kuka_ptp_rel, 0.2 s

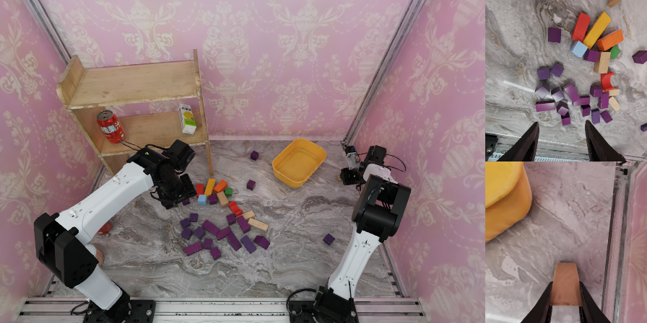R joints -26 126 91 -25 -19 -31, 495 -491 44, 57 8 -82, 17 -99 2, 28. L joints -32 95 91 -74 0 -59, 289 126 189, 17 -10 -98, 45 -88 17, 52. Camera -125 -60 886, 64 0 -77, 0 -100 0

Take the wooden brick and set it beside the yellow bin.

R: PTP_REL {A1 0.02, A2 0.19, A3 0.01, A4 0.81, A5 0.04, A6 -0.01}
R: GRIP(23.4)
L: GRIP(51.6)
